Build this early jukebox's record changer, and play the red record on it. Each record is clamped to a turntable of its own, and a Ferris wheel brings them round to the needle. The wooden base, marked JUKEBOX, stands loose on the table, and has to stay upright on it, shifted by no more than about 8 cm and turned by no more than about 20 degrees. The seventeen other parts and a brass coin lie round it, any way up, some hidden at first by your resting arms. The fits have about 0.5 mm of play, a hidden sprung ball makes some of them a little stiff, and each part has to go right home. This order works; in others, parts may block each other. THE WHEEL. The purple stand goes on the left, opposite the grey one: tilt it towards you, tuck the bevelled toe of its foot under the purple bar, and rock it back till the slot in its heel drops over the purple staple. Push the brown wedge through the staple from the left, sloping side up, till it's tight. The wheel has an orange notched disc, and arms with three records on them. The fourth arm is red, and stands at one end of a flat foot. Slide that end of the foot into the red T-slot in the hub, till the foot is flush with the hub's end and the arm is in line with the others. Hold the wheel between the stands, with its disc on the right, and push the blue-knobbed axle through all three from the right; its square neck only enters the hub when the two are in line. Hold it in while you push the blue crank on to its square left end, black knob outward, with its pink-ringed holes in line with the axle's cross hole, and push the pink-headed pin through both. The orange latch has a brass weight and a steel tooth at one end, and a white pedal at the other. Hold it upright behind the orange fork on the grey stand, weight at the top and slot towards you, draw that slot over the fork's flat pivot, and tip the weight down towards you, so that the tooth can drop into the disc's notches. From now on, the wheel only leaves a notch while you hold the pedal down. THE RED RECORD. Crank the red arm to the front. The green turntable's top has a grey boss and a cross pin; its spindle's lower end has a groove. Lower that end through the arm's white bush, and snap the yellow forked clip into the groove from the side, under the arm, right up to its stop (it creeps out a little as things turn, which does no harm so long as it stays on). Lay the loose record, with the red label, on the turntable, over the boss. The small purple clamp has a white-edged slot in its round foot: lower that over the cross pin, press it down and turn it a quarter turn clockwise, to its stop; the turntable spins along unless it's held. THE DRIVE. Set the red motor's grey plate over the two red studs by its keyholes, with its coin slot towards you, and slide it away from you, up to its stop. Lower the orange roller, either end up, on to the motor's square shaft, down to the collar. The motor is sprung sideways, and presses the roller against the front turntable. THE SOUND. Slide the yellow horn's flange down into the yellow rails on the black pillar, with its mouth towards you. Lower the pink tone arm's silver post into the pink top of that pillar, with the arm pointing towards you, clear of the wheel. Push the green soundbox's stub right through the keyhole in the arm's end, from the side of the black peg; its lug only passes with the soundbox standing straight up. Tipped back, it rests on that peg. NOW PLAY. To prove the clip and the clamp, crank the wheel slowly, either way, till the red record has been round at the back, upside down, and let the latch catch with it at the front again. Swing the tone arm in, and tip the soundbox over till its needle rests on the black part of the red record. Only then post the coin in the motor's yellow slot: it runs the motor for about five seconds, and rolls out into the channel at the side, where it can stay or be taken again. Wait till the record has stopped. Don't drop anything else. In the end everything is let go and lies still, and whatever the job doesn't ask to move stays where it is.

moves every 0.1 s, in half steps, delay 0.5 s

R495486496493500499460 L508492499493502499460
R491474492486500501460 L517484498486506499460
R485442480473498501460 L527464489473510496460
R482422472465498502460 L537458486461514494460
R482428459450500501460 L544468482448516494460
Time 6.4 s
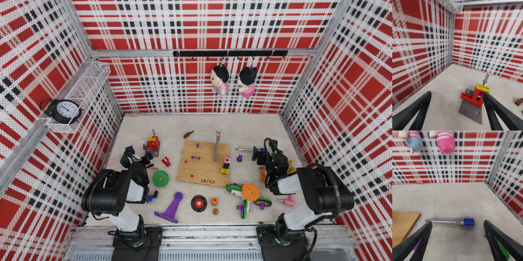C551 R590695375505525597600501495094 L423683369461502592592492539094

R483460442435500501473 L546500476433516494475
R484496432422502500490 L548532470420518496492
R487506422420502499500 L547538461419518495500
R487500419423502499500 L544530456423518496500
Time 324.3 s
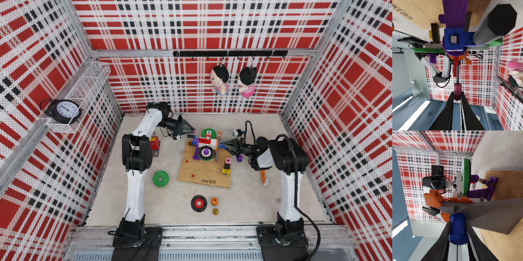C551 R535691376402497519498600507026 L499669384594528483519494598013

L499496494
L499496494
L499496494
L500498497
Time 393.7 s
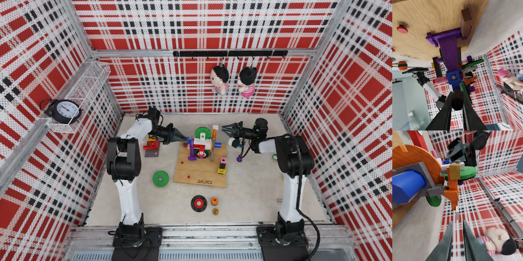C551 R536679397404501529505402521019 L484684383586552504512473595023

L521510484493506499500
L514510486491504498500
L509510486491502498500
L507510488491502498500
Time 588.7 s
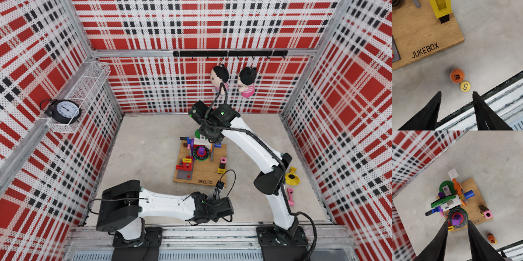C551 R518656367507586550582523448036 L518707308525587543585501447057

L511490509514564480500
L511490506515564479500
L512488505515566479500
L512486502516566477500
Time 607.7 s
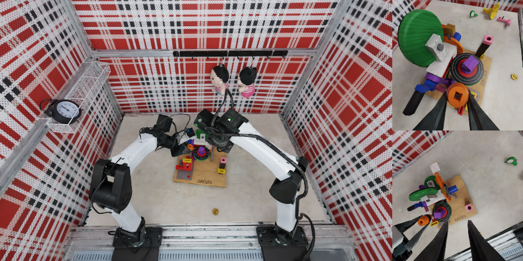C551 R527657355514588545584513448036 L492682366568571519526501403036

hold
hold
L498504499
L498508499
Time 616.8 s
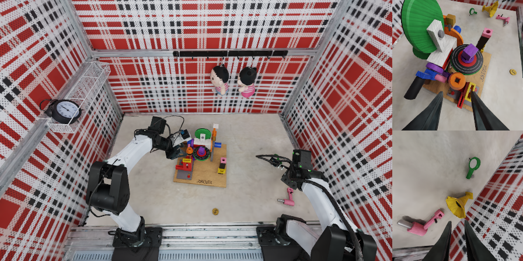C551 R615697336533585542559447561024 L486683364568570519526501403051

R510494513508484494500
R511496512508484494500
R505494512508488496500
R500494513510490498500
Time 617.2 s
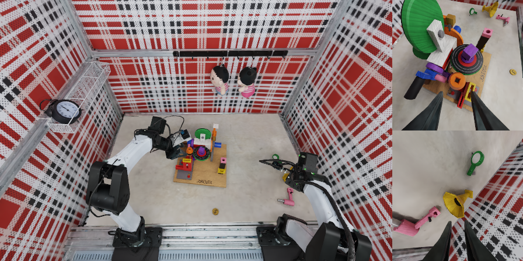C551 R620699336533584543553445565024 L486683364568570519526501404051

R496492515508492499500
R497492513508494499500
R497492513508494499500
R497492513508494499500
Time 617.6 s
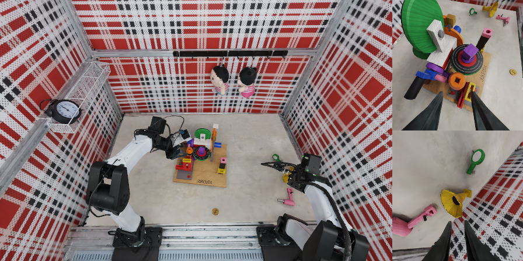C551 R622700335533583545548444568024 L486683364568570519526501404051

R497492510507496501500
R498494506507498501500
R500494503
hold
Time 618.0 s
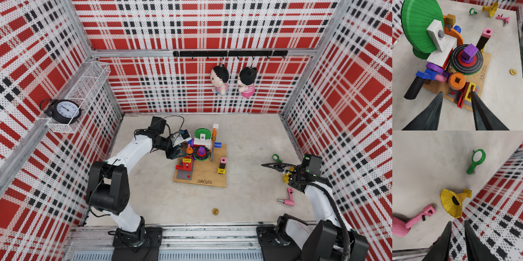C551 R622700336533583545547444568024 L486683364568570519526501404052

hold
hold
hold
R508516509
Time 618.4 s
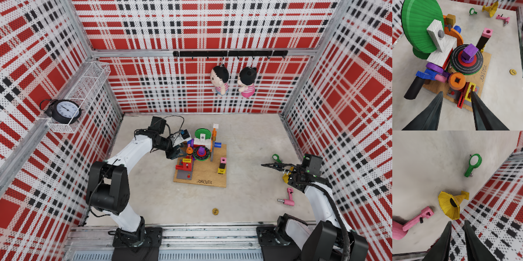C551 R622699337532581549545442568024 L486683364568570519526501404052

R513530519
R515536520
R513532521
R512520523
R512516523
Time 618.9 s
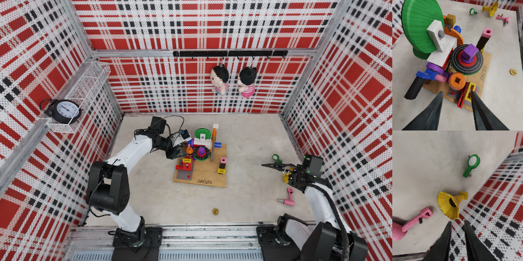C551 R622699337532581550545441567024 L486683364568570519526501404052

R510514516
R508514512
R507516511
R507518511
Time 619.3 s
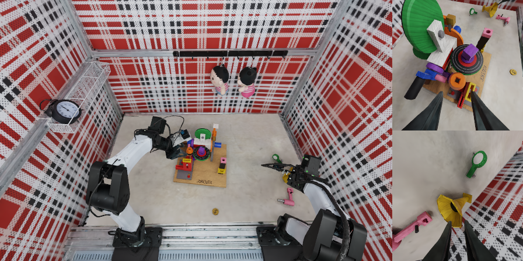C551 R624704339531582548546443568024 L486683364568570519526501404052

R507520511
R506512508
R503508505
R500504503
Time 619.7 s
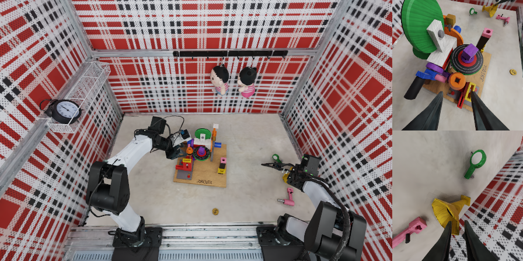C551 R625706342532581550545441567024 L486683364568570519526501404052

R500506500
R498506499
R498508499
R498508499
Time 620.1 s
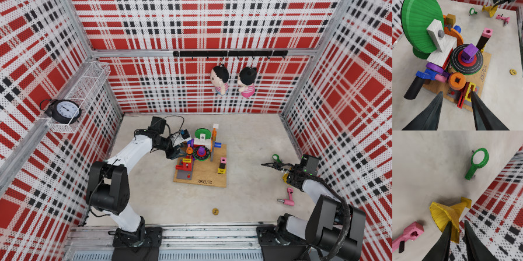C551 R626708343532581550545441567024 L486683364568570519526501404052

R498506499
hold
hold
hold
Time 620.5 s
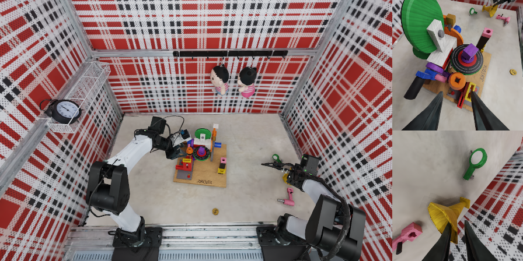C551 R626708343532580550545440566024 L486683364568570519526501404052

R500500500498502499476
R500500500498502499476
R501500498498502499491
R503500497
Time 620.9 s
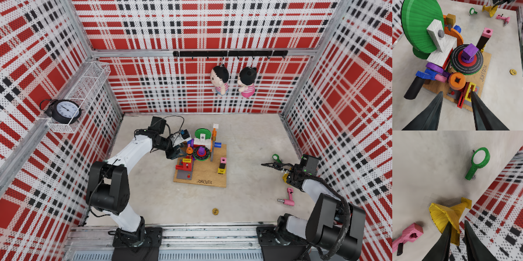C551 R626709343532581549545441567024 L486683364568570519526501404052

hold
hold
hold
hold
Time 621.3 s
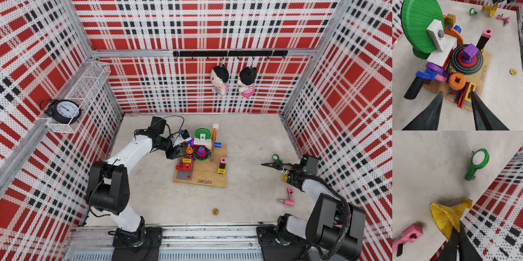C551 R626709343532581550545441567003 L486683364568570519526501404052

hold
hold
R494482501500498503498
R492466501503496503498
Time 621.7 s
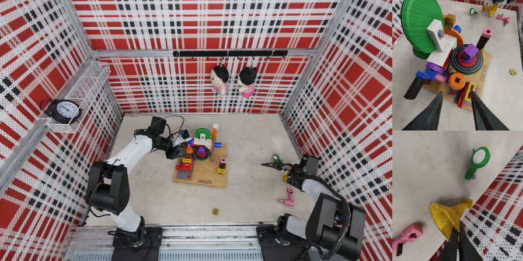C551 R626709343532581549546441567003 L486683364568570519526501404052

R467444502511486506498
R447424508522478508498
R426424511528470513498
R413436511530464514498
R424456507524468515498
R418474499517472511498
R411488489509476508498
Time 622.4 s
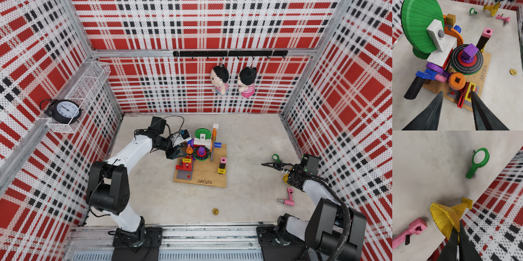C551 R624706342531581549545442567003 L486683364568570519526501404052

R401492485506478505498
R410494480503486503498
R420498478500492500498
R426504473498498496498
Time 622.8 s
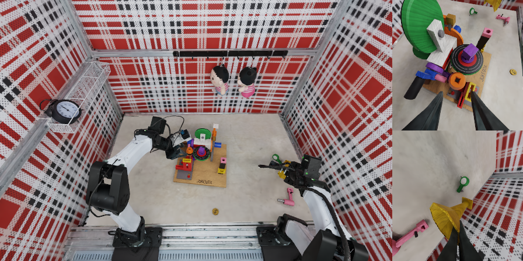C551 R614695343520574564539434564003 L486683364568570519526501404052

R453504479500504497498
R457500480501506496498
R457494483504508495498
R436488481507502495498
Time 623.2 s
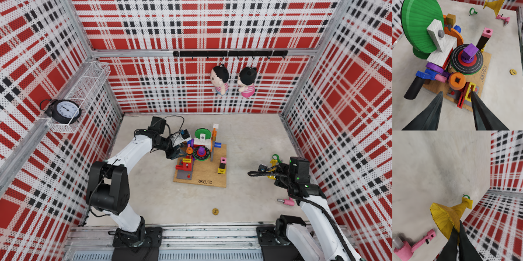C551 R597693342507572569529432568003 L486683364568570519526501404052

R451482491508504496498
R456474497510508498498
R450468501511508499498
R430466497511502499498
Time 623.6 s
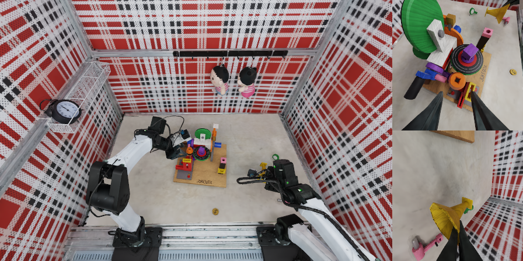C551 R584693338504573568522433571003 L486683364568570519526501404052

R443468500512504502498
R446470500512506502498
R442470499513506500498
R424466494513500500498
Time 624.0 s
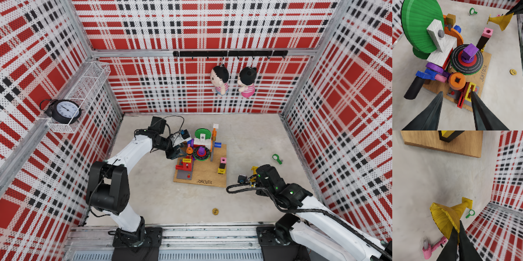C551 R573694334502574567515433573003 L486683364568570519526501404052

R439470499513502503498
R442472499512504505498
R437474498512502502498
R423474496510498500498
